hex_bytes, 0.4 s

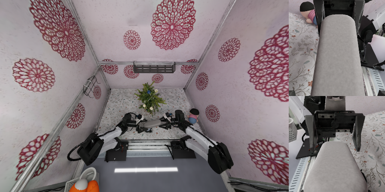R 143 711 277, -98 18 -6, -1 27 96, 56. L 20 730 269, 98 18 -2, 3 -27 -96, 86. Camera 892, 0 77 64, 100 -1 0

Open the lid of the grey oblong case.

8008008008008008007CF8008008007FB80180A562
